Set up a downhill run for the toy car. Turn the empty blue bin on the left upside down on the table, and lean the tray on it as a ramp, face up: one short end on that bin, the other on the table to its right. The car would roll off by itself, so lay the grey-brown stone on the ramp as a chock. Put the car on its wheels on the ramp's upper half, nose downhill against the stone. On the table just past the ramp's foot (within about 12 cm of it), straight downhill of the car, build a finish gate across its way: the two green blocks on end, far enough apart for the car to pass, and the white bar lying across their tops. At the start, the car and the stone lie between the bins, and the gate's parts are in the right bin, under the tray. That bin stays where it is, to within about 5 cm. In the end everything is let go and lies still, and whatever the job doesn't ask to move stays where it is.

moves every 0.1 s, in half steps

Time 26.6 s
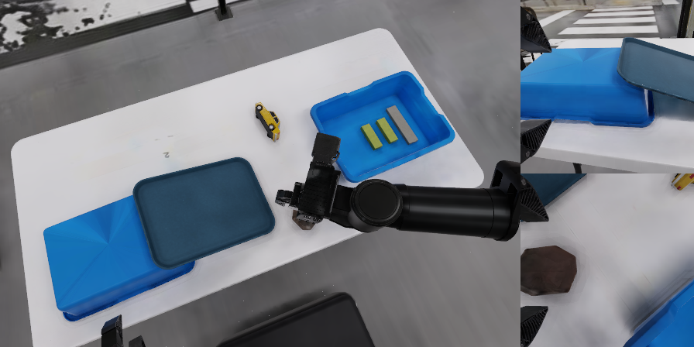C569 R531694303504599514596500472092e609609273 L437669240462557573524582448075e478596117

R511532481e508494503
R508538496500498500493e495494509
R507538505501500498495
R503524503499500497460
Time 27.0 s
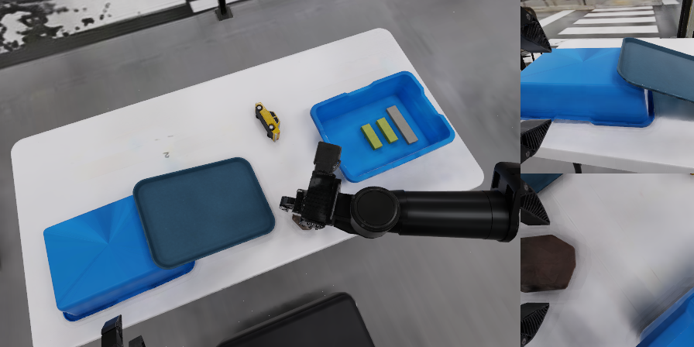C569 R532700303504599514596500472082e609609274 L437669240462557573524582448075e478596117

R497508497498498499460
R497500497500498500460
R497500497500500500460
R497500497500500500460
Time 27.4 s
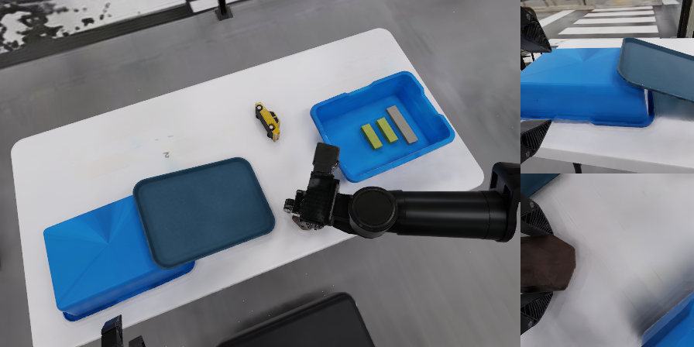C569 R532701303504599513596500473064e608609274 L437669240462557573524582448075e478596117

R497500497500500500460
R498476499
R496452499
R487428502
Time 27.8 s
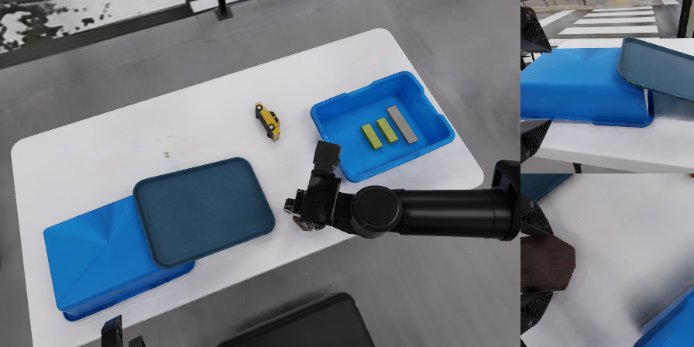C569 R532695301505599513596499473064e609608275 L437669240462557573524582448075e478596117

R477416498
R472424496
R474436497e492470529
R485464499e496474524
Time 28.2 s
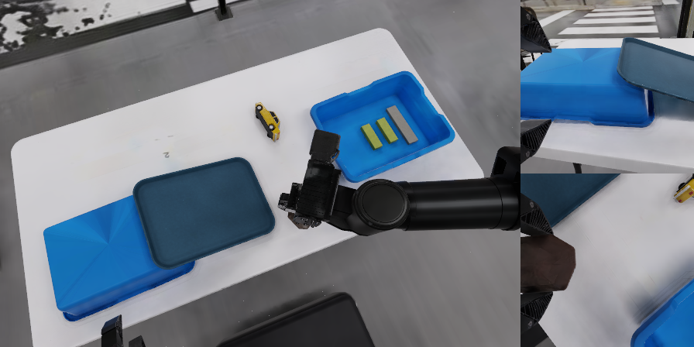C569 R527682300504599513596500472064e608604278 L437669240462557573524582448075e478596117

R494484504
R503500503
hold
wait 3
R475498506500490506490
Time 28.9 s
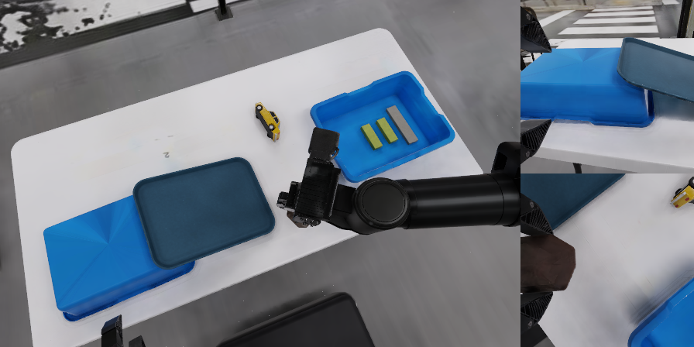C569 R526681301503599513597500474064e608603279 L437669240462557573524582448075e478596117

R448498509500480511490
R430496511500474513490
R426498512499472515490e463480525
R442498513500478511490e470478525
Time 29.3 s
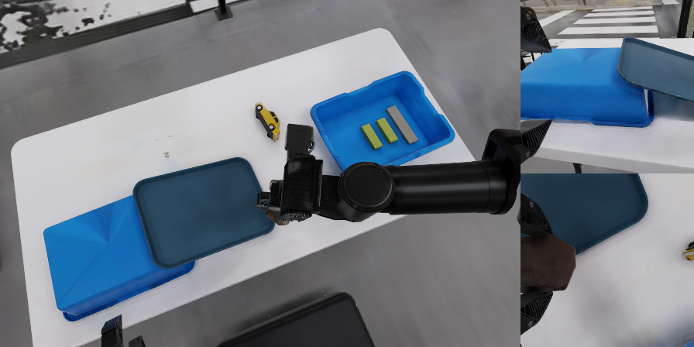C569 R513681302491599512599510491064e602601283 L437669240462557573524582448075e478596117

R445496516501478509490
R432498512500474513490
R441498511500478511490
R443498511500478511490
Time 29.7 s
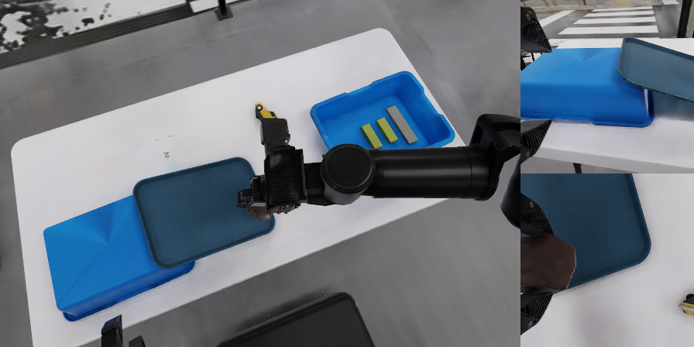C569 R501681304482598510598518508064e595598286 L437669240462557573524582448075e478596117

R435500510500474513490
R443498511498480510490
R443498511499480508490
R434498512500474511490
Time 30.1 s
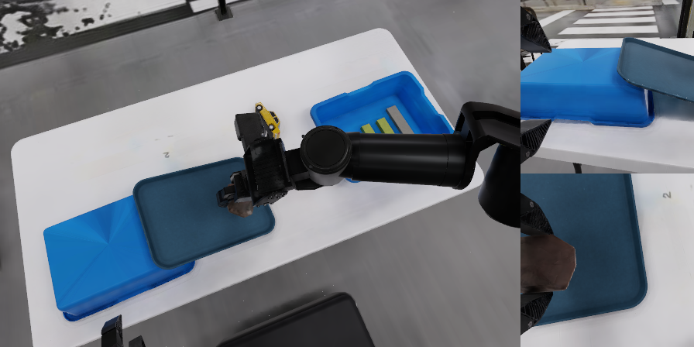C569 R488681306472596505594526524064e586596288 L437669240462557573524582448075e478596117

R443498511500478511490
R453510513501484509490
R457520508500486506490
R465516502501488504490
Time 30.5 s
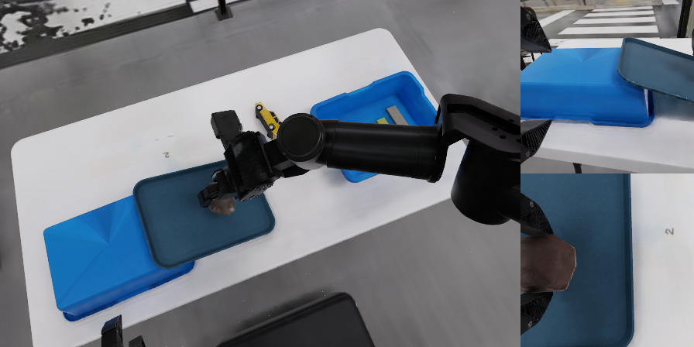C569 R478682307466594501588532535064e576594288 L437669240462557573524582448075e478596117

R480520501
R490526498
R492526493
R494522494
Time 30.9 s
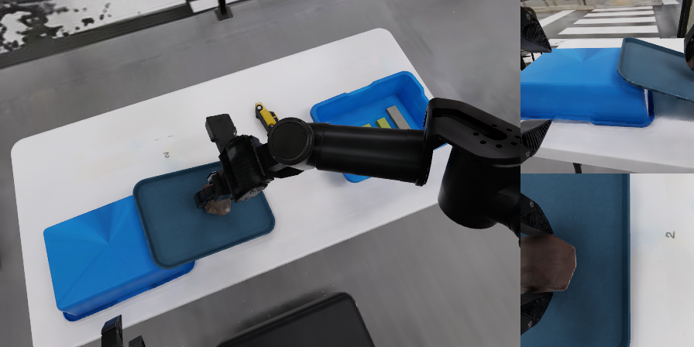C569 R475687307465594501587532537064e572595287 L437669240462557573524582448075e478596117

R496518494
R496516494
R496516494
R494516494
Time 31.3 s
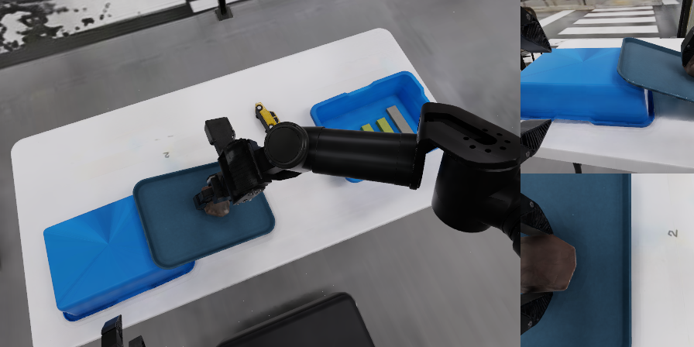C569 R474690307465594501587532537064e569595286 L437669240462557573524582448075e478596117

R496516494
R498510495498498499520
R499504496498498499520
R499502496500500500518
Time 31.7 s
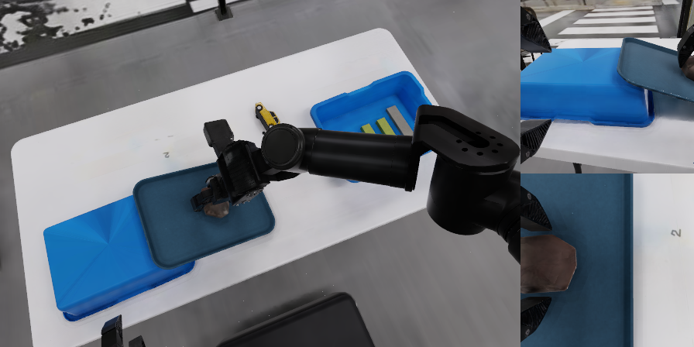C569 R474691307465594501587532537078e568596285 L437669240462557573524582448075e478596117

R499500496500500500508
R501502496
R503502499
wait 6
R509476503
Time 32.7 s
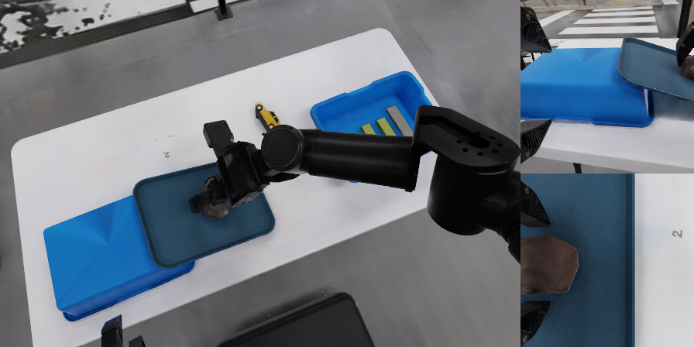C569 R474690306466594500587532537083e569595285 L437669240462557573524582448075e478596117

R516450508
R525434526506500502500
R530430536510498502500
R537458551515500499500
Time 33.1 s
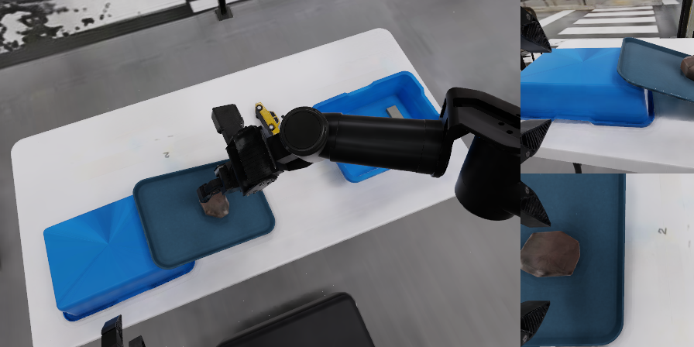C569 R481680311466594505587530539083e578592289 L437669240462557573524582448075e478596117

R534482559518500498500
R540498561520498497500
R526498541513498498500
R526498539513500500494e522504499
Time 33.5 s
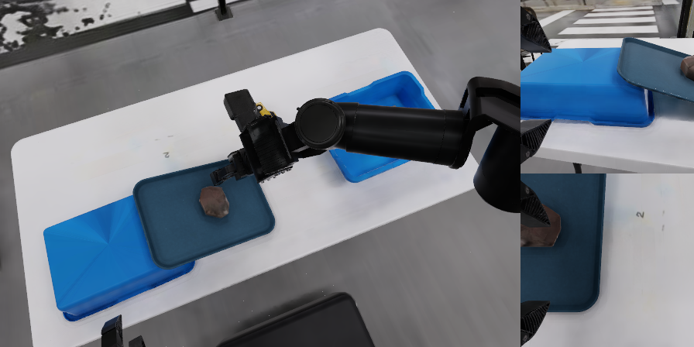C569 R487679322468593515588523542082e583590291 L437669240462557573524582448075e478596117

R532498552517500500494e526504499
R542500560518500498495
R524498539513500498500
R524498540513500498500
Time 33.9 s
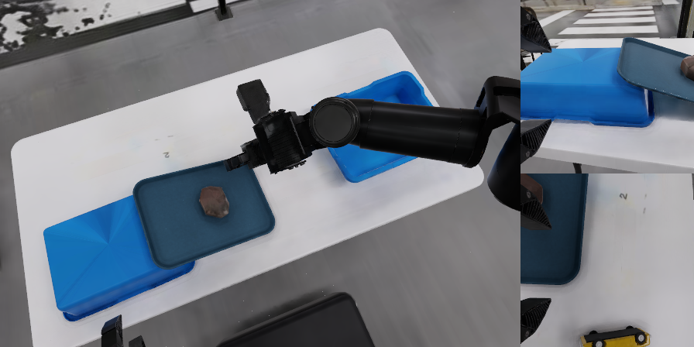C569 R494679331469591526588517545077e588590291 L437669240462557573524582448075e478596117

R533500550518498498500
R543500564520500497500
R526500539513500498500
R524498539513500498494
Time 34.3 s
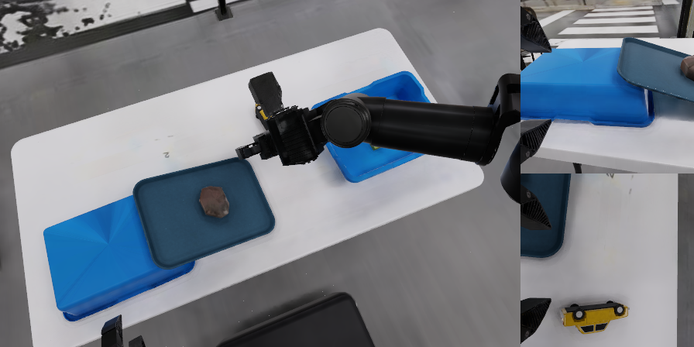C569 R501679341470588536588510547077e592589291 L437669240462557573524582448075e478596117

R532498552518498498494
R543500564520500497500
R529500542513500498500
R523510536509500499500e508510495
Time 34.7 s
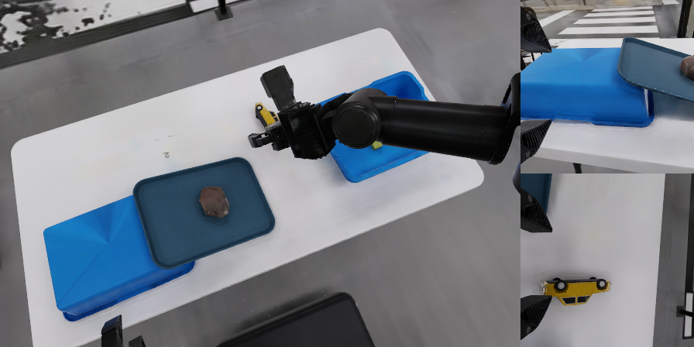C569 R508679351471584546587503548072e595589291 L437669240462557573524582448075e478596117

R522514540509500499500e502514494
R523520536507500498500
R516514527506500500500
R510516520
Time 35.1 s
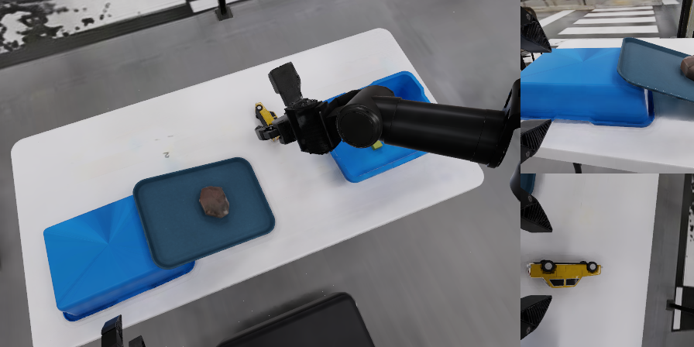C569 R512682358472582550587501548072e595591290 L437669240462557573524582448075e478596117

R508520513
R505518510
R501514509
R499512508
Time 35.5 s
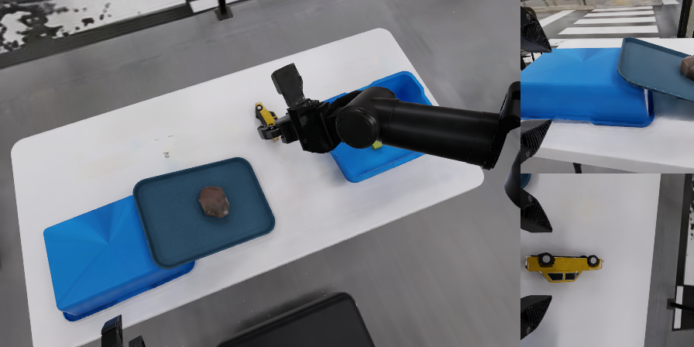C569 R513686360472582550588501548072e594592290 L437669240462557573524582448075e478596117

R501512509
R501512509
R502508507
R499504502
